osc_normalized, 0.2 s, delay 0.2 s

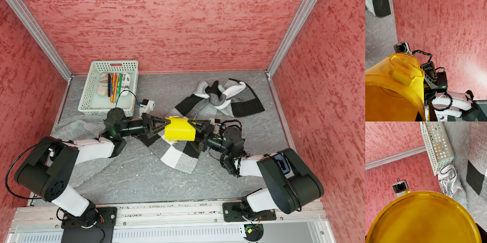R 293 -88 155, 55 83 -11, -27 5 -96, 94. L 298 -2 207, 13 -99 -3, -6 -3 100, 5. Camera -83 -43 868, 51 -2 -86, -4 -100 0

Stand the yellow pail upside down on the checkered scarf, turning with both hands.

[0.001, -0.001, -0.002, 0.002, -0.003, -0.004, -0.72, 0.000, 0.000, -0.003, 0.000, 0.000, 0.000, 1.00]
